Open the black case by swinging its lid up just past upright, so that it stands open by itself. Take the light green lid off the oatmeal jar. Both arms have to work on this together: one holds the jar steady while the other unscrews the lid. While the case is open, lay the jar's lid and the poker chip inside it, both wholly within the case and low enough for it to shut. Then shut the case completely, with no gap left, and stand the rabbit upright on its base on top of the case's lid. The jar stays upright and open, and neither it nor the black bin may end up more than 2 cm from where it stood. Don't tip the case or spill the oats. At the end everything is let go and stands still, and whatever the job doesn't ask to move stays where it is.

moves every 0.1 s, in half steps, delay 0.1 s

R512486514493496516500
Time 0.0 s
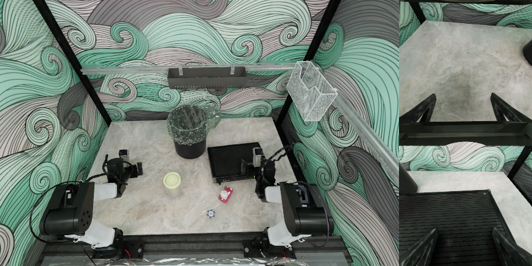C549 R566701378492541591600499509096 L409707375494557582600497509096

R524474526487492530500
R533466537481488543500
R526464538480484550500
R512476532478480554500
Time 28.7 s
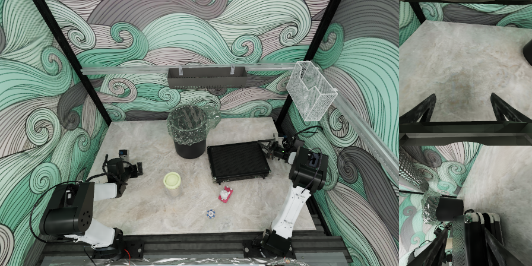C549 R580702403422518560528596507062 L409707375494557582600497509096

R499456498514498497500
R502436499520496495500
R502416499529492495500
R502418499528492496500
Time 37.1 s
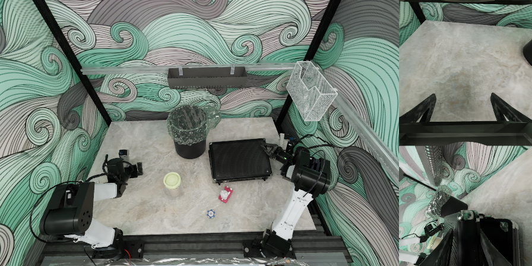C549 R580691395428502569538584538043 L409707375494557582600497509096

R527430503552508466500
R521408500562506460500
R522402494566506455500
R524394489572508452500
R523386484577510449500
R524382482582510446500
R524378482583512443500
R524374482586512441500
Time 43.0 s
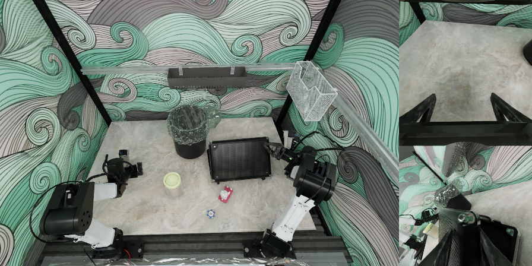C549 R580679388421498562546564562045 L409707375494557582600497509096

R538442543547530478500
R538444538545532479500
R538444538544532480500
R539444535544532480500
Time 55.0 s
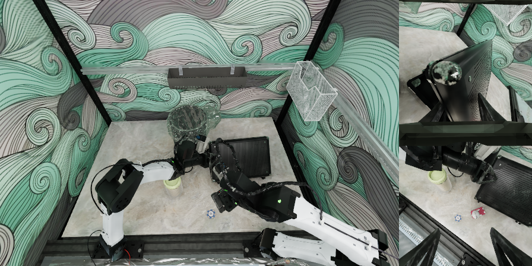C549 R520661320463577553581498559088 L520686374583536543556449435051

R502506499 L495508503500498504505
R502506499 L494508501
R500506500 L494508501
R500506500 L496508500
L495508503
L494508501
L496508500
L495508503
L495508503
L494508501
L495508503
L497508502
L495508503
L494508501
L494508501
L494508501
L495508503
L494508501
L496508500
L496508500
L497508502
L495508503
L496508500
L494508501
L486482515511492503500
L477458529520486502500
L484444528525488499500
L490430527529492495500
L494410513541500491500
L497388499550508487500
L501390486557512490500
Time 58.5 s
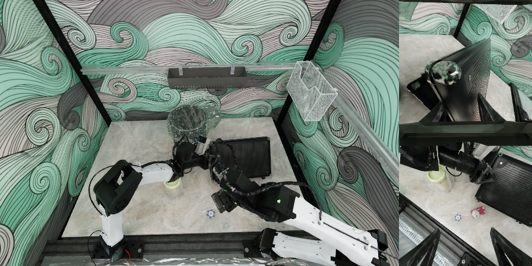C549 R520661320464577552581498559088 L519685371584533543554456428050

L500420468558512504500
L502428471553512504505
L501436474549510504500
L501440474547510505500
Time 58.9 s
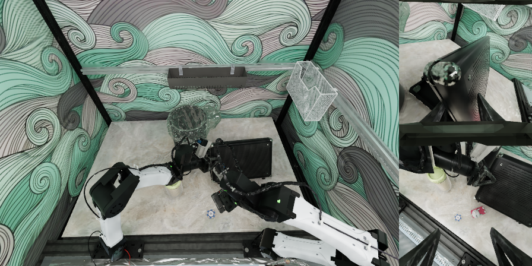C549 R520661320464577552581498559088 L520682368585531544552466422049

L500446472545512506500
L502450471545512506500
L501454474543512507500
L500456477538510506500
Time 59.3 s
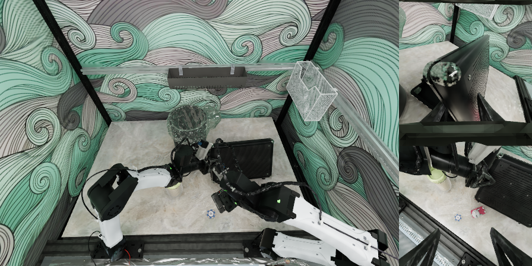C549 R520661320464577552581498559088 L520681366585529544551472419049

L501456481535508505500
L502458483533508504500
L500458484532508503500
L503458485532508503500
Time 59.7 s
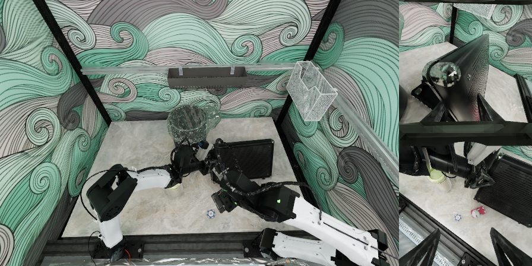C549 R520661320464577552581498559088 L520681365585529544551474418049

L501458486532508503500
L501458486532508503500
L501458486532508503500
L501458486532508503500
L501458486532508503500
L502460487529506502500
L501462495523504500505
L502466499518502499500
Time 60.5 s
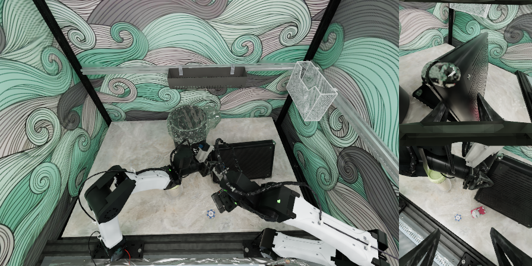C549 R520661320464577552581498559088 L520680363585529543549481415048

L501466502516502496500
L502466503514502497500
L502466503514502497500
L502466503514502497500
L502466503514502497500
L502466503514502497500
L502466503514502497500
L502466503514502497500
L502466503514502497500
L502468503513502495500
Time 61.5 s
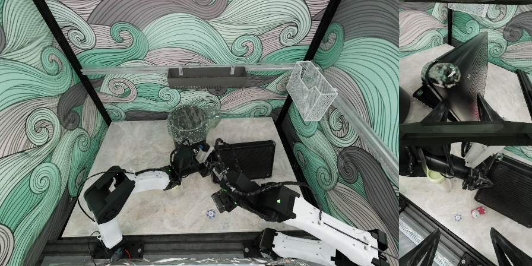C549 R520661320464577552581498559088 L520680363585529543549483415048

L503470505513500495500
L501468506512500493500
L502470508510500494500
L500482500514500501500
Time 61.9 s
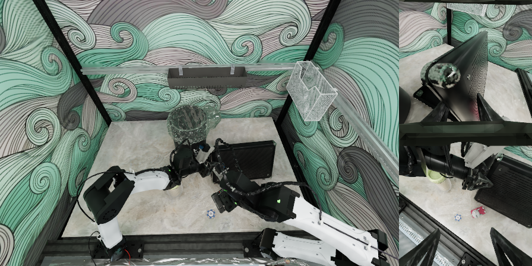C549 R520661320464577552581498559088 L519680362586529543548484414048

L496494493519500505500
L496494484527500510500
L495494480531500510500
L495496480534498511500
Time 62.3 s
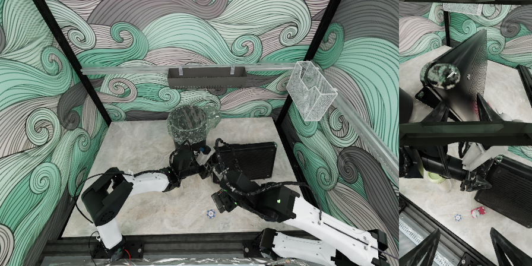C549 R520661320464577552581498559088 L520679359586529543547492412047

L496498481534496511505
L496500481534496511500
L496502481534494511500
L496506481534494511500
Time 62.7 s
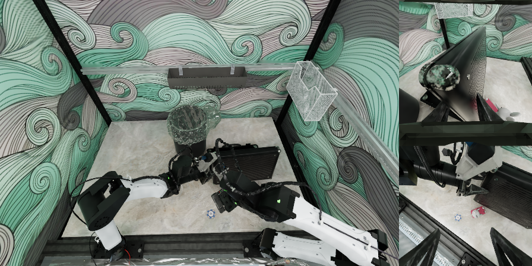C549 R520661320464577552581498559088 L520679354585526545545509411046

L496508481534494511500
L497516486531494510500
L498522492527494510500
L496526498522494510500
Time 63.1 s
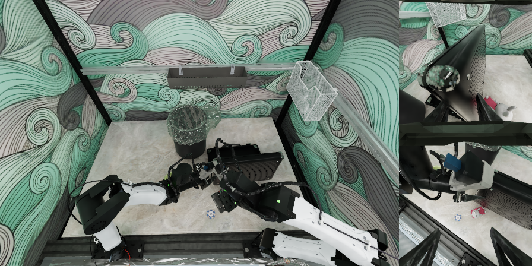C549 R520661320464577552581498559088 L520679349585522548543524413046

L497530502518494511500
L497528502515494510500
L496526500511492507500
L497524499508492507500
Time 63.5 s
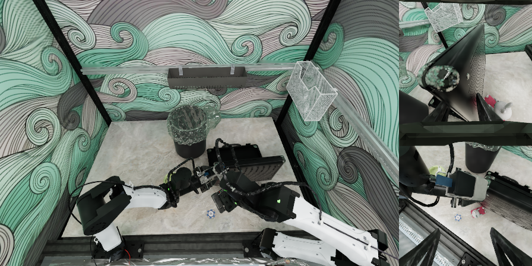C549 R520661320464577552581498559088 L520679346585519549542532415046

L496522500507492505500
L496522505503492505500
L495520507502492503500
L495520512499494503500
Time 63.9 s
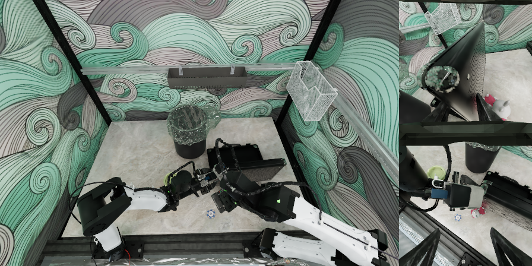C549 R520661320464577552581498559088 L521679344585518550541537417046

L495520512498494504500
L495520512498494504500
L495520512498494504500
L495520512498494504500
L495520512498494504500
L495520515494492501490
L493520516490490499490
L492518518488490495516
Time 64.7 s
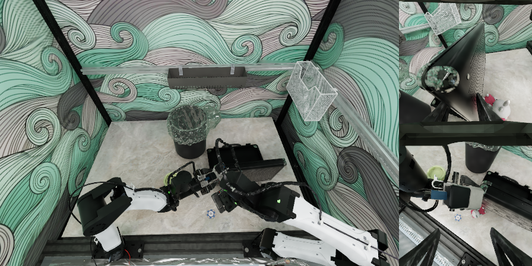C549 R520661320464577552581498559088 L521679344585518550541538417046

L490518519484488493516
L490520519482488492536
L494536513475492496525
L494544510472494500513
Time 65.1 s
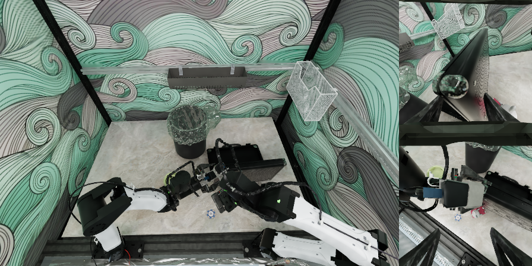C549 R520661320464577552581498559088 L520675346584511553545541421084

L495550507471496503500
L495552507471496503500
L494550506471496503500
L496550505471496503500
L494552506471496503500
L495552507470496501500
L495550507470496501500
L494552506471496503500
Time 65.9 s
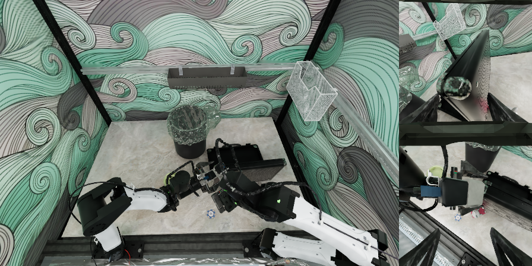C549 R520661320464577552581498559088 L520675346584511554546541421084

L475542489475500505500
L456532472479504507500
L433524460482506508500
L426520455480508509500
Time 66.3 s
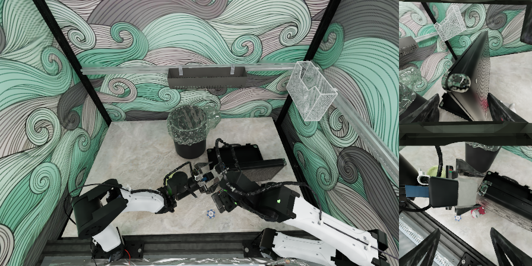C549 R520661320464577552581498559088 L516671342584508553545544422084

L418540469471510510500
L410562485459510512500
L422578492451510512500
L424584488447514512500
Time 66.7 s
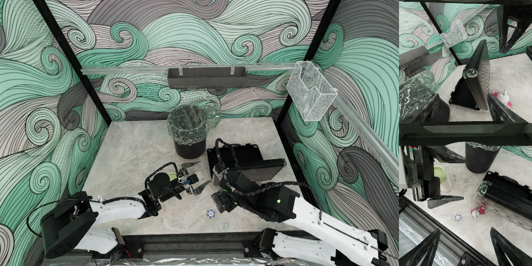C549 R520661320464577552581498559088 L504665340585505552544546423084

L425584481445516509500
L428584479443514510500
R472506507 L429582476441514506500
R443514514 L430582475440516504500
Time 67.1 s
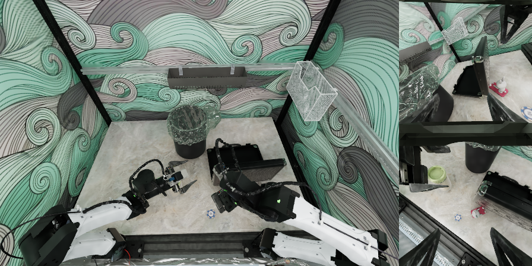C549 R520661320464577552581498559088 L490665341587508549541543420084

R426516519 L429588476440516504500
R414514524 L428590475437516504508
R412504527507502508500 L428588470436518502508
R416488530509504511500 L431584468438518501505
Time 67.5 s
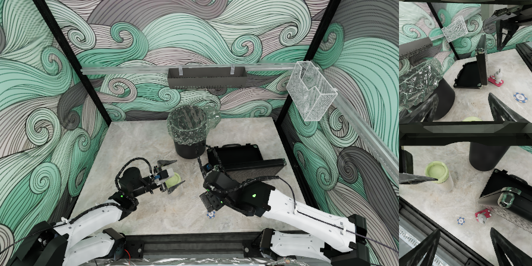C549 R508669323468581549580496560088 L477667342588511546539538416091

R411486535509504511507 L433588467437518499500
R408488537506502510507 L435594463437520495500
R413494534506502510500 L437596462436520493500
R413496534505502509500 L446602462435520491500
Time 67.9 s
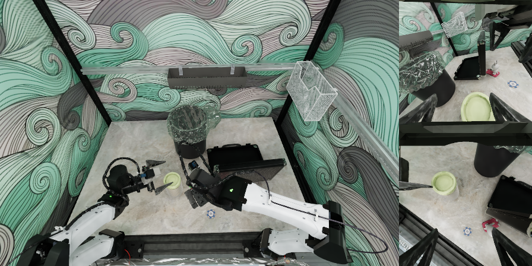C549 R497671328467580550581496559094 L466671342589513543537535414092

R413496534507500508500 L455606461436522488500
R415494533507500508500 L462606462435520487500
R440490523507500508500 L475588461439518486500
R451490519506502506500 L491576459444516483500
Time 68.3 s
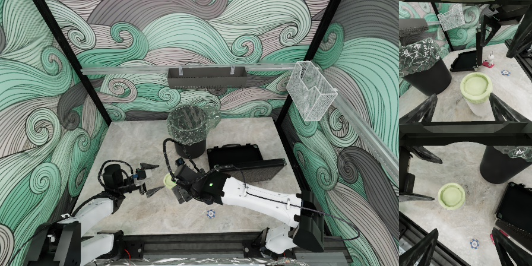C549 R485674333467580550581497559094 L457681342591518537532527409092

R456488516506502506500 L500566463447512484500
R453490518506502506500 L498566469447508484500
R458494515505500504500 L497560471449506483500
R466494513 L497554471450504485500
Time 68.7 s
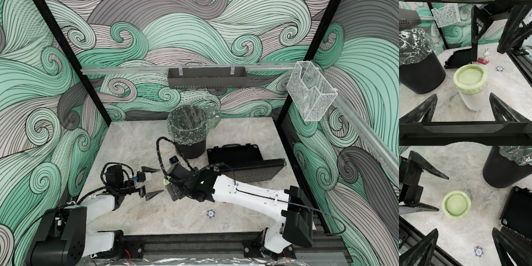C549 R479675335466579551581498559094 L457687341593518531527522406092

R469490511 L497548471452504484500
R473488509 L498544473453504486500
R473490509 L496546472450502485500
R473492509 L497548471450502485500
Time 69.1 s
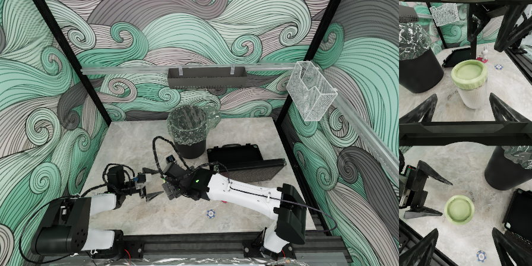C549 R475676337465579551581498559094 L456691341594518529525521405092

R474492508 L497544471450502485500
R481492506 L497538471451502487500
R486490503 L497532471451502487500
R489488502 L497528471451500487500
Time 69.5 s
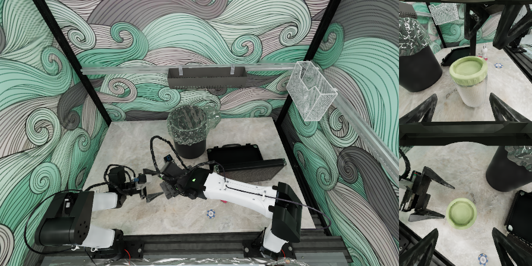C549 R474676337465579551581498559094 L456692341594518529525520405092

R489488502 L497528471448500486500
R489488502 L497528471448500486500
R489488502 L497528471448500486500
R489488502 L497530471448500486500
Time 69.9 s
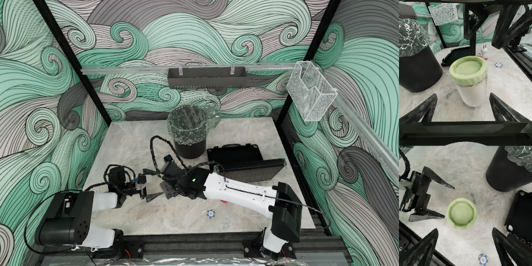C549 R474676338465579551581498559094 L456692341594518528525521405092

R491492501 L497530471448500486500
R496496500 L497528471448500486500
L499530470448500486500
L499530470448500486500
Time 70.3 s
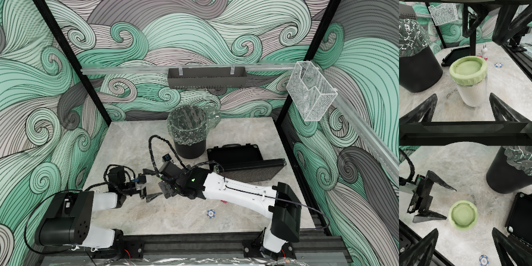C549 R472675338464578552581498559094 L456692341594518529525522405092

L499530470448500486500
R492518507 L518536476448510486500
R486536515 L536542479448520486500
R481548520 L548540487453524486500
R484552521 L547526494463524487500
R490550515 L536516495466520489500
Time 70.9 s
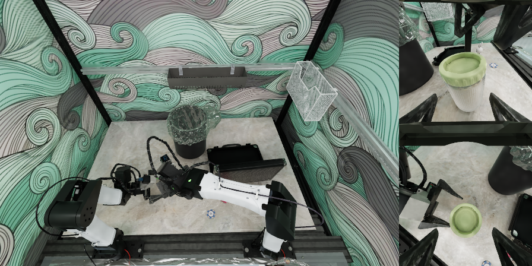C549 R469678339464577552581498559094 L461697340597518518516513402092

R497536511 L523512492467512491500
R500532512 L519514489466510494500
R502530511 L517518486464510493500
R503534510 L518522487460512495500
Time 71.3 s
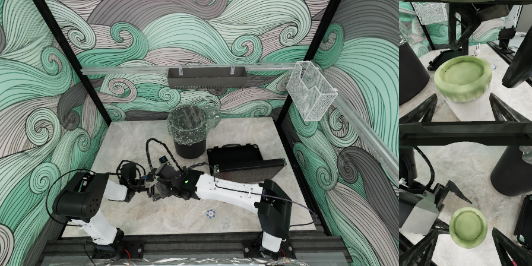C549 R467682341463577553581499559094 L465697341598516512510515402092

R505538509 L518522487462512494500
R505538509 L518520487461510497500
R505538509 L517524486461510497500
R506534506 L513520486461508497500
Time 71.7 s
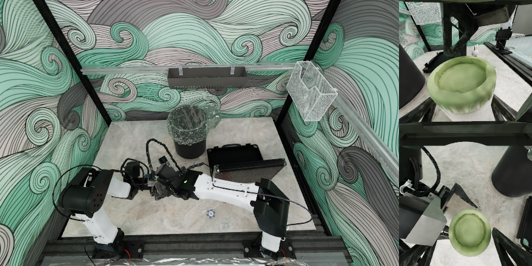C549 R466684342463576554581499558094 L469698342599515506504515401092

R508534502495500496500 L507522484461506497500
R510534501494500494500 L502520483462504499500
R511534498494498494500 L502518483462504499500
R511534498494500494500 L502518483462504499500
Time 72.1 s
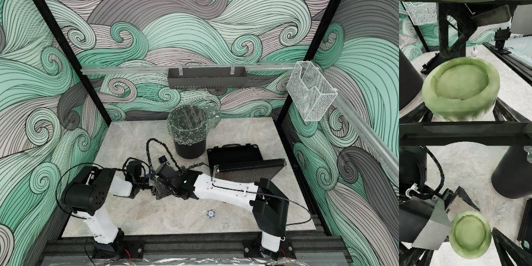C549 R465684343463575554581498558094 L469699342599515505503515401092

R511534498494500494500 L502518483462502499500
R511534498494500494500 L502518483462502499500
R511534498494500494500 L502518483462502499500
R511534498494500494500 L502518483462502499500
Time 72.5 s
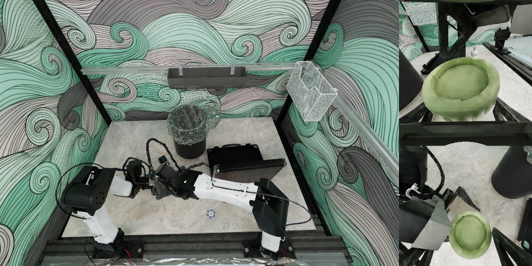C549 R465684343463575554581498558094 L469699342599515505503515401092

R511532498494500494500 L502518483462502499500
R511532498494500494500 L501520481462502499500
R510532497493500495500 L501520481462502499500
R511532496492500493500 L501520481461502500500
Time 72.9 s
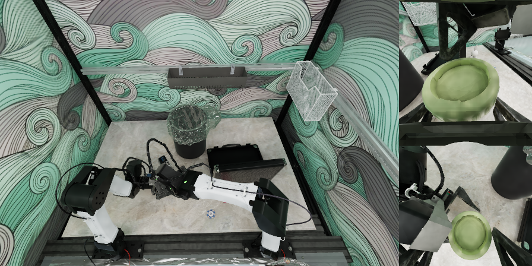C549 R465684343462575555581498558094 L469698343599514505503515401092

R511532496492500493500 L501520481461502500500
R511516496492500493500 L501520481461502500460
R511516496492500493500 L501520481461502500460
R511516496491502496500 L500518484467502498460
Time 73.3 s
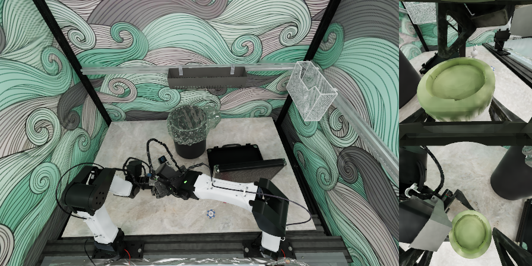C549 R466684343463574556581496559095 L469699342599514504503512401080

R511516496491500496500 L500518484467502498460
R510516494491500496500 L500518484468502500460
R510516494491500496500 L502518483469502499490
R510516494491500496500 L500518484469502499490
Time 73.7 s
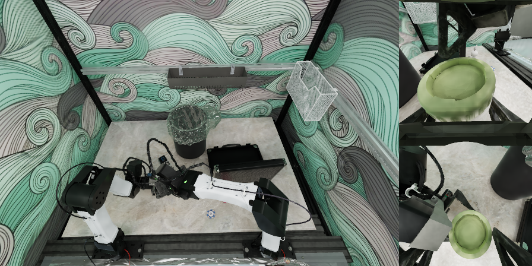C549 R466684344463574555581497559095 L469699342599514504503511401080

R509516492491500496500 L500518484469502499490
R509516492491500496500 L500518484469502499490
R509516492491500496500 L500518484469502499490
R510516494491500496500 L500518484469502499490
R509516492491500496500 L500518484469502499490
R510516494491500496500 L500518484469502499490
R510516494493500495500 L500516484470502501490
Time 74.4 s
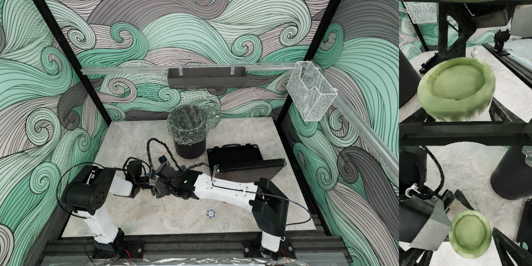C549 R466684344463574555581497559095 L469699342599514504502511401080

R510516494493500495500 L500516484470502501490
R509516492493500495500 L499518482472502500490
R509516492493500495500 L499518482473500502490
R509516492493500495500 L499518482473500502490
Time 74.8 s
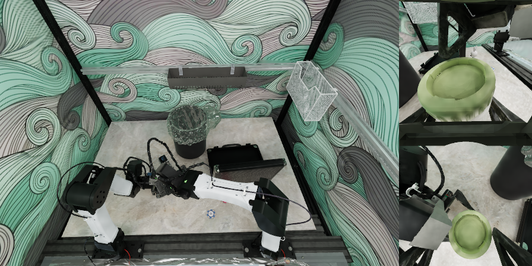C549 R466684344463574555581497558095 L469699343599514503502510401080

R517512490493500495500 L500518484468500500490
R525508488493500495500 L499518487463500500490
R528494489493500495500 L498518489459500501490
R530484488492500493500 L499520491455500503490
R530480488492500493500 L498520489455500503490
R524484489493498492500 L497520488460498502490
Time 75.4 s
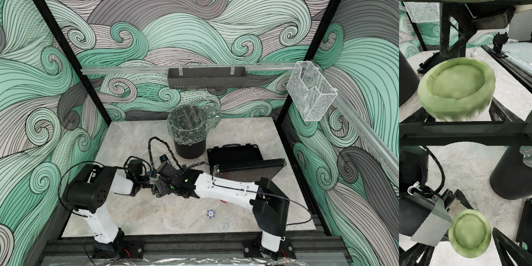C549 R467685344464576554581497558095 L470698343599513502501506400080

R505474501 L497522486464498502490
R494464506504498507500 L497522486467498503490
R492462507505500509500 L497522486468498505490
R491470508505498509500 L497522486468498505490
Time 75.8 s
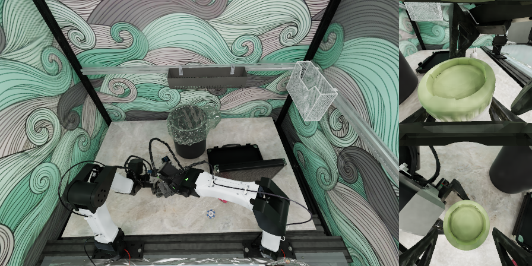C549 R470687343467580551581496558095 L470698343599512501500504400080

R489476509505498509500 L497522488470498504490
R489478509507498508500 L497522486470496504490
R487484510507498508500 L497522486470496504490
R484490509506498506500 L497522486470496504490
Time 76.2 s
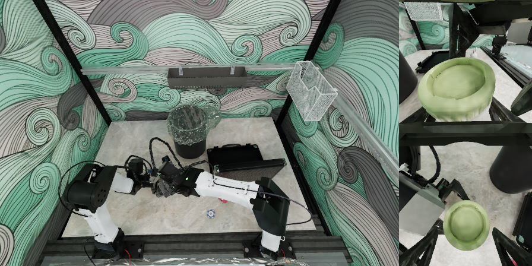C549 R469687343467580550581497558095 L470698343599512500500503400080

R485494511506498506500 L497522486471496505490
R489492509505498504500 L497522486471496505490
R491484508506498506500 L497522486471496505490
R492480507506498506500 L497522486472496504490
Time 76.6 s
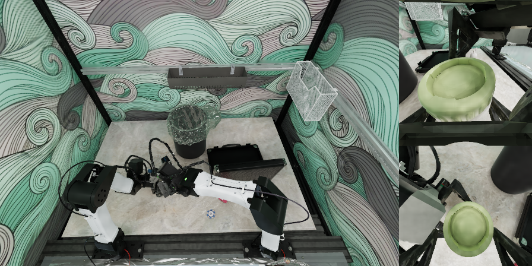C549 R469688344467580550581497558095 L470698343599512500500502400080

R491480505506498506500 L497522486472496504490
R491480505506498506500 L497522486472496504490
R492480507506498506500 L497522486471496505490
R491480505506498506500 L496522484471496505490
R492480507506498506500 L497522486471496505490
R492480507506498506500 L497522486472496504490
R492480507506498506500 L497522486472496504490
R491480505507498505500 L497522486472496504490
R491480505507498505500 L497522486471496505490
R493482504506500506500 L497522486471496505490
R496482505505500504500 L497522486471496505490
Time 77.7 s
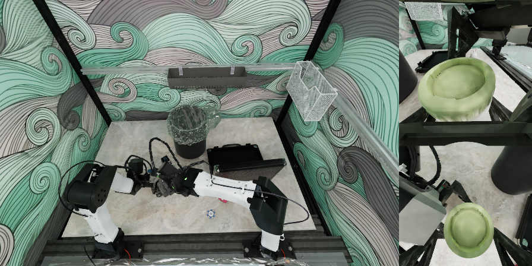C549 R468688344466579550581498558095 L470698343599512500500502400080

R496484505506498503500 L497522486472496504490
R495484503506498503500 L497522486472496504490
R496484505506498503500 L497522486472496504490
R498484504506500503500 L497522486472496504490
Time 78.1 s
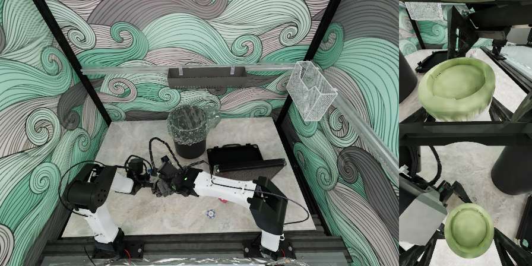C549 R468688344466579550581498558095 L470698343599512500500502400080

R498484504 L497522486472496504490
R498484504 L497522486475498505490
R498484504 L497522486477498504490
R498484504 L497522486477498504490
